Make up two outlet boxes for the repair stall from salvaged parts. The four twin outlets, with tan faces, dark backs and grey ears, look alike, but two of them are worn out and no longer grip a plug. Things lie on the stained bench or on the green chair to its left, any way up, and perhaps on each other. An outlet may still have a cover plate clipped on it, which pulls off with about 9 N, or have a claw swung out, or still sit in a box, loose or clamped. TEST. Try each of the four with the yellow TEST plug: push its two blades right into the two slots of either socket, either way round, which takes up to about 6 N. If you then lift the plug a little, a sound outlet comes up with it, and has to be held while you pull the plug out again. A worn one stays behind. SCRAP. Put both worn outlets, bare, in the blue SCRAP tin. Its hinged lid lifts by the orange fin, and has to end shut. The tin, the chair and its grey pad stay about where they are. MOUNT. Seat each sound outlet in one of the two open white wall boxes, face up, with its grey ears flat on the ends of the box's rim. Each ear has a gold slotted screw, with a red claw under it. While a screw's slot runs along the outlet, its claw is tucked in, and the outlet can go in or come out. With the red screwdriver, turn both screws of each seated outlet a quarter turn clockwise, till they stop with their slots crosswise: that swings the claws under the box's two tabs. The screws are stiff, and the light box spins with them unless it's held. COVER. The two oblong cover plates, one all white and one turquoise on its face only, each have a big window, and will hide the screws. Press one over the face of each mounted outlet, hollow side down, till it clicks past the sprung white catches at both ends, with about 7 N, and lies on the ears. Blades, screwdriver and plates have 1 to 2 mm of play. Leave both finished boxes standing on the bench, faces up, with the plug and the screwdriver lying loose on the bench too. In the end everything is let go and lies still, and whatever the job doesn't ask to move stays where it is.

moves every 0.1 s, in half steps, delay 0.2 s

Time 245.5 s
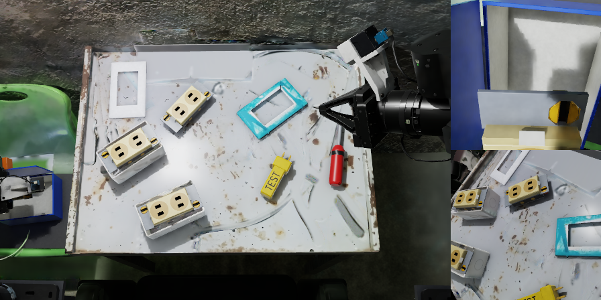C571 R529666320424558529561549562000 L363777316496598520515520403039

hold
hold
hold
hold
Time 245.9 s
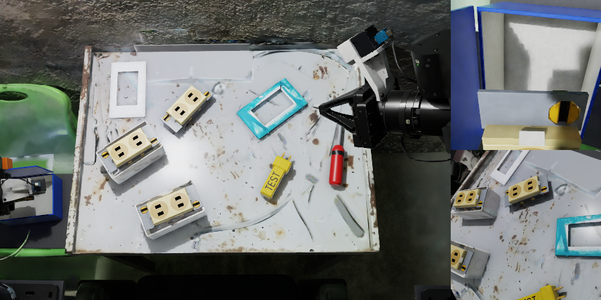C571 R529666320424558529561549562000 L364777316496598520515521403039

L498500510
L498500521
L498500530
L497500533
L501502529
L504502525
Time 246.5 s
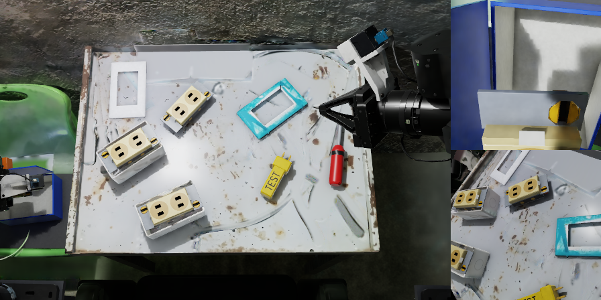C571 R529666320424558529561549562000 L362777320495597522516522404039

L506502524
L504502525
L501502529
L501502529
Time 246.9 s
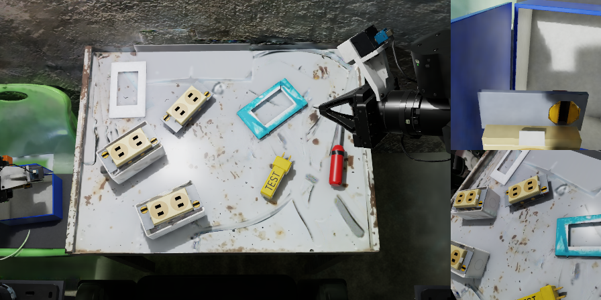C571 R529666320424558529561549562000 L362777324496598521516522404039

L503508510
L503514489
L505520475
L505522470
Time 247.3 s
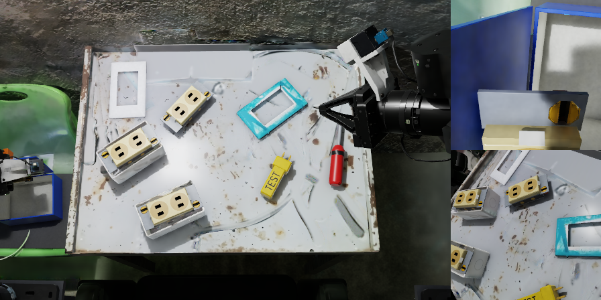C571 R529666320424558529561549562000 L362778327497598521516521404039

L504524473
L498526479
L494528485
L494528488
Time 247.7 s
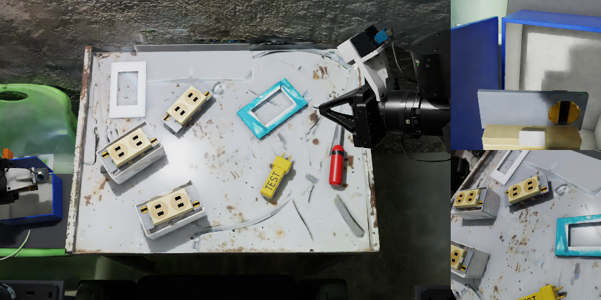C571 R529666320424558529561549562000 L364782321498598519516519403039

L494518497
L493508504
L490498512
L489498513
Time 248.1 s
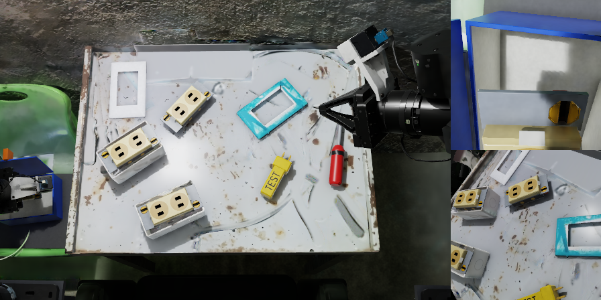C571 R529666320424558529561549562000 L364786318498598518516518403039

L491498509
L493498508
L494498505
L495498503
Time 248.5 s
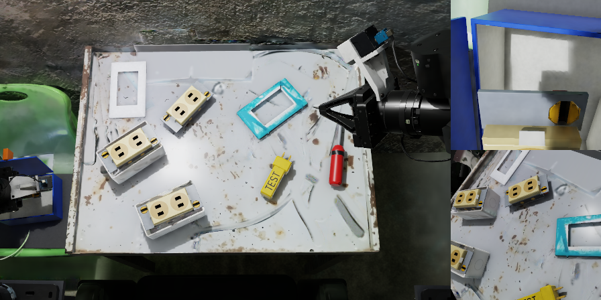C571 R529666320424558529561549562000 L364786320497598520516520403039

L496498502
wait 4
L500518504500504500490
L504536507500508500490
L507558505500510500490
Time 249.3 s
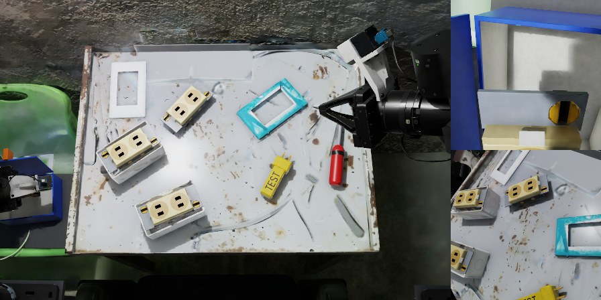C571 R529666320424558529561549562000 L363786320496598520515521403039

L512566494497508499490
L515550490496506497490
L511540494
L508532503
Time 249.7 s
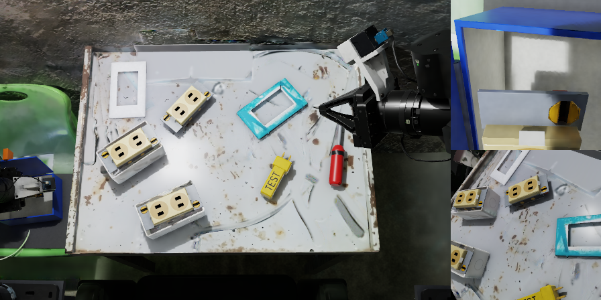C571 R529666320424558529561549562000 L363795320496598520513520403039

L508534503
L512532496
L512526492
L512522494
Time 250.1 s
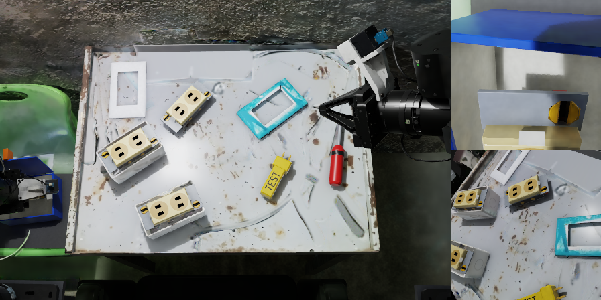C571 R529666320424558529561549562000 L362800322496598520512521403039

L512520496
L512522496
L511524494
L511520494
